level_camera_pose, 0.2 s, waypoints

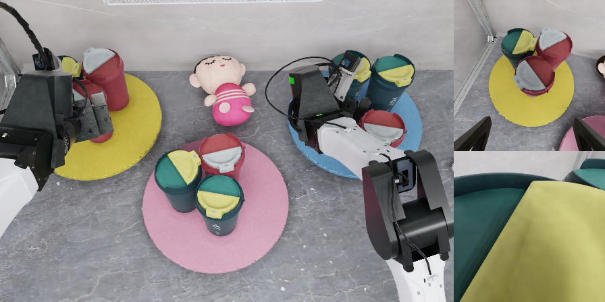R 245 773 605, 60 40 70, 77 -4 -64, 93. L -289 631 453, -18 67 72, 97 -1 25, 93. Camera 866, -2 86 51, 100 2 0
R561693401560540570577496436093 L428658363482567572597499525093

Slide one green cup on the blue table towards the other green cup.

R558690400558538572577501437093
